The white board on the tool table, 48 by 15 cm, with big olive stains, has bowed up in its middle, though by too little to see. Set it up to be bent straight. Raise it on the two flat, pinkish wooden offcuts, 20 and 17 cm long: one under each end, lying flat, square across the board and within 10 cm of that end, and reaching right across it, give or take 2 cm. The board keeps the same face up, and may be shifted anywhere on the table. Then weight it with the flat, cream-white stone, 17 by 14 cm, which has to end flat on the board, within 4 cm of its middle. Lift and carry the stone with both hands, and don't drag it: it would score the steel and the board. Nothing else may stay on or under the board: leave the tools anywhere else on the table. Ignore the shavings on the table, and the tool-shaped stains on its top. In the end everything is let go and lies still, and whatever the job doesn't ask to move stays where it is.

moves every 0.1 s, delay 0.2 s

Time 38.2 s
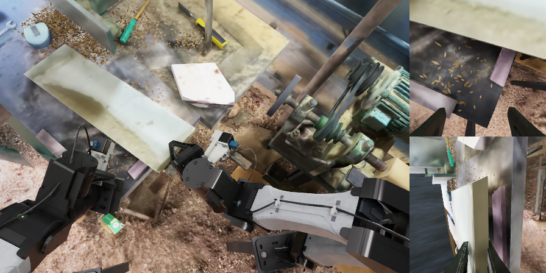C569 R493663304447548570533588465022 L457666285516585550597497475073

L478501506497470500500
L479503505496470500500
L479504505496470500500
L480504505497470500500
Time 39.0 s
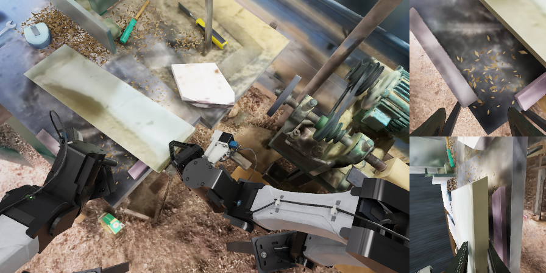C569 R493663304447548570533588465022 L448666288490588546596495529073

L485506503497470501500
L486507503498470501500
L486507503498471501500
L488507502498474501500
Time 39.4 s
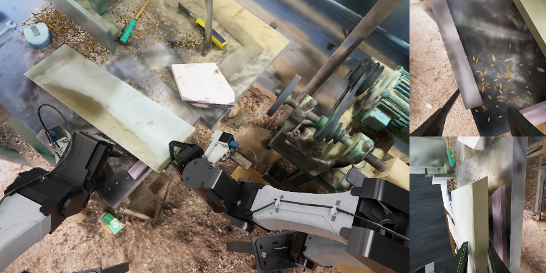C569 R493663304447548570533588465022 L445668288479590538584497554073

L489506502499477501500
L490505501499484501500
L491504500499490502500
L492503499499494503500
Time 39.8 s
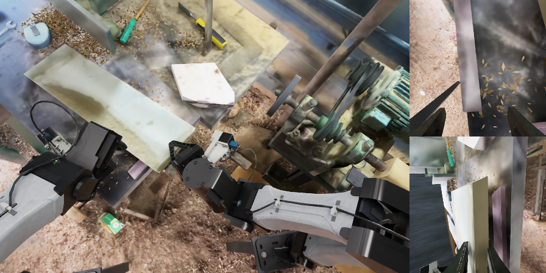C569 R493663304447548570533588465022 L444669290473591531570497571073

L492504498498496503500
L492504498498497503500
L492504498498498503500
L493503499498498503500
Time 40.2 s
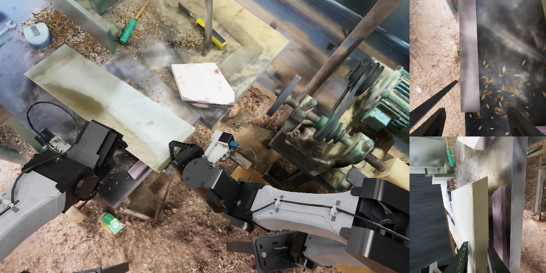C569 R493663304447548570533588465022 L443669290472591530566495575073

L495502499
L497501500
hold
hold
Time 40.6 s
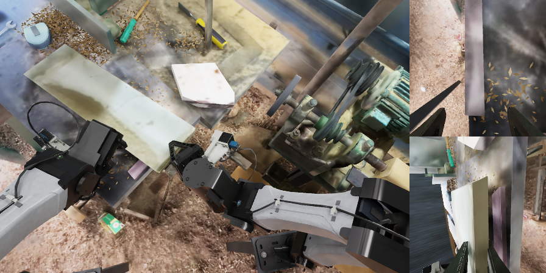C569 R493663304447548570533588465022 L442670289469591528565499576073

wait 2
L499508499
L498515499
L497521497
L496520491497501501500
L496520489496502501500
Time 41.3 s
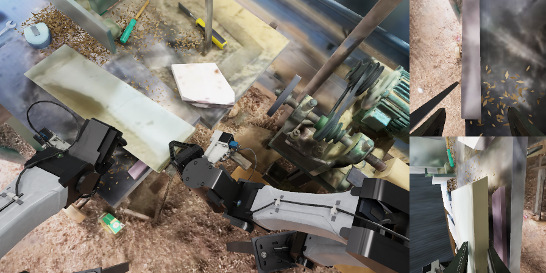C569 R493663304447548570533588465022 L442671291469590530564496577073

L497518492497502501500
L497519491497501501500
L497519490496502501500
L497517491497502501500
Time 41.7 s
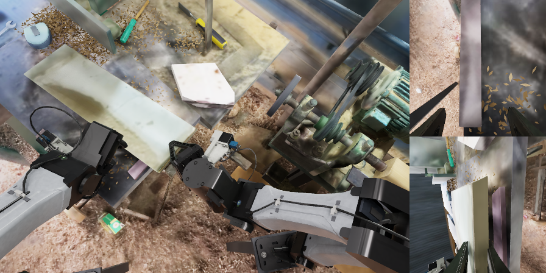C569 R493663304447548570533588465022 L441675291469590530564496577073

L497517491497502501495
L497517490496502501495
L497514490496502501490
L497511490497502501490
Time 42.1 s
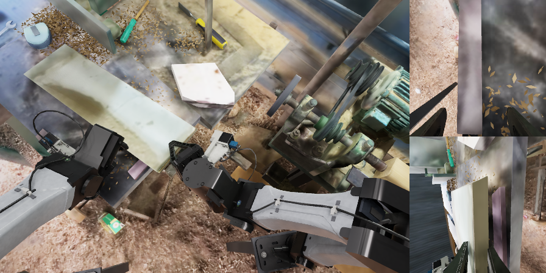C569 R493663304447548570533588465022 L441677291469590530564496577070

L498509491497502501490
L498509491497502501493
L498508492497502501500
L498508491497502501500
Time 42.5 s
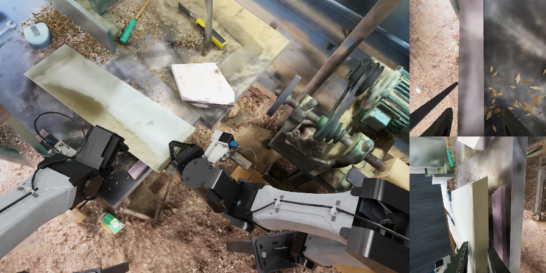C569 R493663304447548570533588465022 L441679291469590529564497577056

L498507493497502501500
L499504495
L501502498
hold
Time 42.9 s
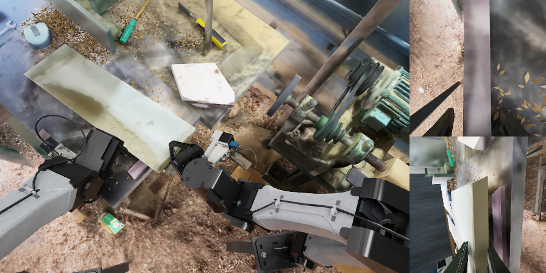C569 R493663304447548570533588465022 L440680289468591528565499576053

hold
hold
L500501500500500499495
L500500500500500499495
L501500500500500500490
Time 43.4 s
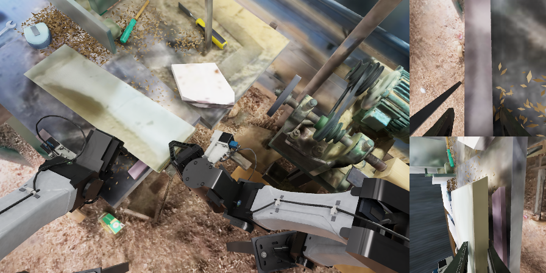C569 R493663304447548570533588465022 L440680289468591527565500576052

L501500500500500499490
L501500500500500499490
L501500500500499499490
L501500500500500500490
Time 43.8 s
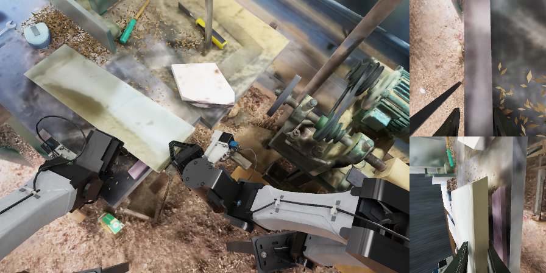C569 R493663304447548570533588465022 L440681289468591528565500576039

L501500500500500500490
L500500500500500500490
L500500500500499500495
L500500500500499500495
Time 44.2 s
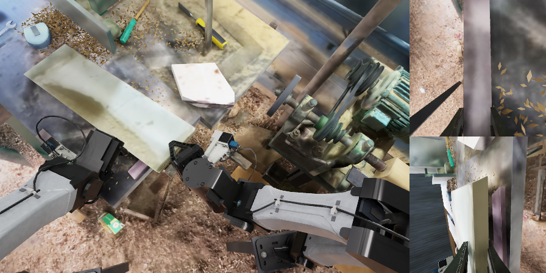C569 R493663304447548570533588465022 L440681289469591528565500576031

L500488500500500500495
L500476500500500500505
L498470502502505500500
L499467510507510498500
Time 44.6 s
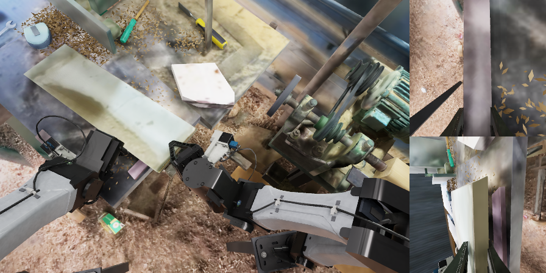C569 R493663304447548570533588465022 L440680287468591525565502576031

L490470508507518499500
L481476501504523501500
L472485491501527503500
L471490489500530504500
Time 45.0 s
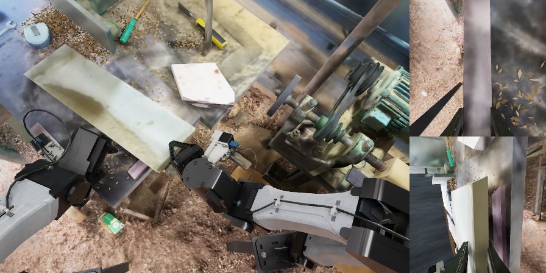C569 R493663304447548570533588465022 L437672288472590532571498570031

L471495488499532504500
L472498488499534504500
R497491502501500501500 L475502489498535503500
R494482503502501503500 L479504490499537503500
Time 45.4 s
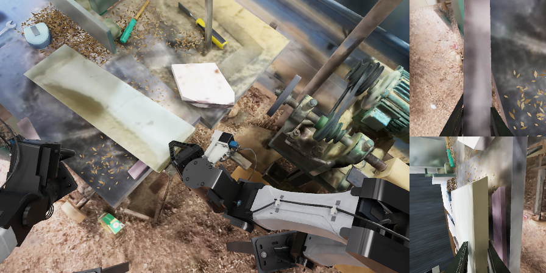C569 R493663304447548570533588465022 L425669283478590538584498554031

R492475503501501501500 L484506493499538502500
R491470503501501499500 L488507495500538501500
R489466503501501499500 L491506499501538501500
R488465502501502499500 L494506501501538500500
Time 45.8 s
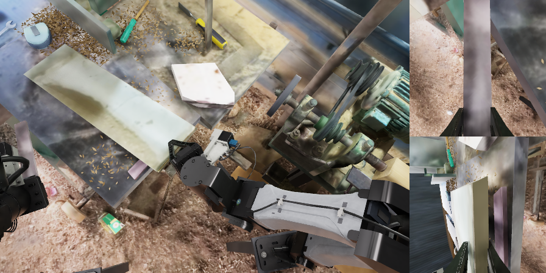C569 R493661304449550570535586464022 L415672279486591540595501531031

R488465502501502499500 L494505505501538500500
R488466502501502499500 L491500511503537501500
R490470503501502501500 L484494520506536502500
R491474503501502502500 L479490525508535502500
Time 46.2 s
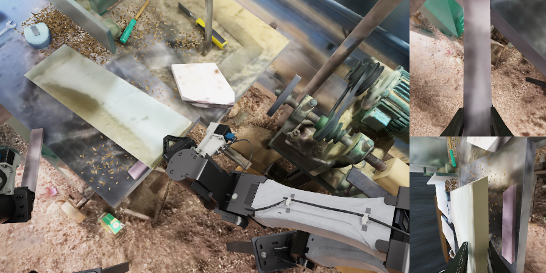C569 R491654304453555570542583463022 L410677275501593536600499502031

R493479502501501504500 L477492525507534502500
R494482502501501505500 L477493524507534501500
R495483502501502505500 L480493526507533501500
R495483502501501505500 L483493527508531502500
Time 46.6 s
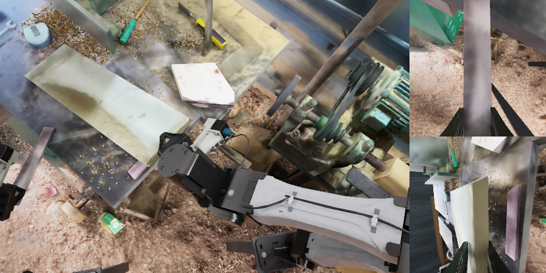C569 R490651304456557569545581462022 L403678279513593534596497473031

R495484502501501505500 L492494536508525502500
R495484502501501505500 L497495544507518501500
R495485502501501505500 L501494537506511500500
R496487502501501505500 L508494539505509499500
